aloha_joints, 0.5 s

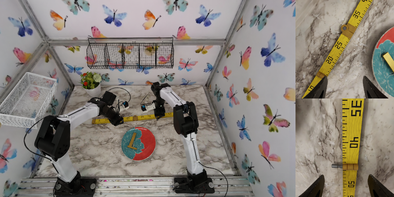R joints 20 135 116 -70 -4 -77, 424 -134 52, -3 9 -100, 99 12 -2, 71. L joints -23 105 74 -38 13 27, 362 111 88, 23 -33 -92, -80 -60 2, 62. Camera -121 -63 884, 63 -1 -77, -1 -100 0
[-0.408, 1.825, 1.286, -0.667, 0.228, 0.471, 0.67, 0.358, 2.348, 2.022, -1.229, -0.076, -1.335, 0.77]

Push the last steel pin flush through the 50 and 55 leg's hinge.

[-0.407, 1.825, 1.286, -0.670, 0.226, 0.471, 0.67, 0.358, 2.356, 1.990, -1.197, -0.081, -1.331, 0.78]
